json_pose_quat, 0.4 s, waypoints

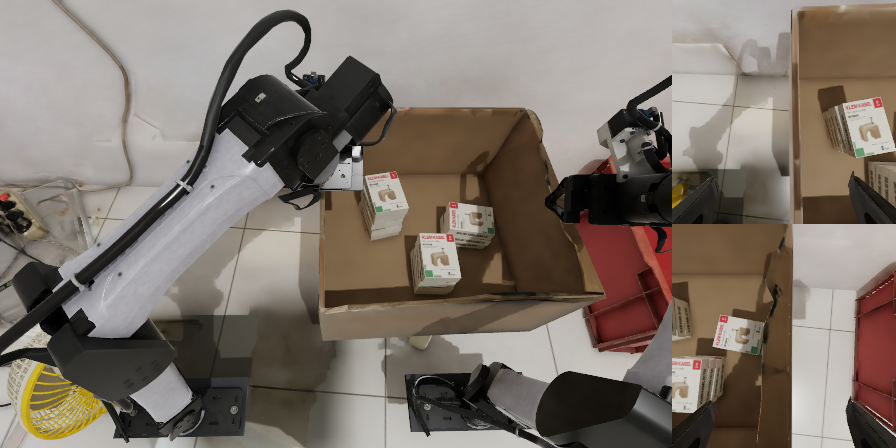R 260 -381 445, 53 1 -85, 1 -100 -1, 90. L 319 23 451, 57 2 -82, 0 -100 -2, 90. Camera -20 2 882, 49 -2 -87, -2 -100 1
{"right": {"position": [0.260, -0.381, 0.445], "rotation": [0.004, -0.962, -0.003, -0.274], "gripper": 0.090}, "left": {"position": [0.319, 0.023, 0.451], "rotation": [0.010, -0.955, 0.001, -0.296], "gripper": 0.090}}

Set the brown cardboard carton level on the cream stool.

{"right": {"position": [0.264, -0.382, 0.449], "rotation": [0.012, -0.959, -0.002, -0.282], "gripper": 0.092}, "left": {"position": [0.319, 0.017, 0.454], "rotation": [0.009, -0.953, -0.001, -0.302], "gripper": 0.092}}
